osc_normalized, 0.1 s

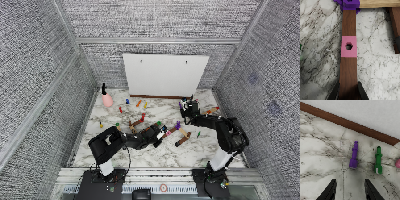R 452 -213 69, 77 11 -63, 27 -95 17, 45. L 235 -20 19, 37 -57 -73, -84 -55 0, 26. Camera -124 59 886, 64 0 -77, 0 -100 0

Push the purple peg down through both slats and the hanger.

[0.008, 0.000, -0.009, 0.020, -0.006, -0.014, 0.03, 0.000, 0.000, 0.000, 0.000, 0.000, 0.000, 1.00]
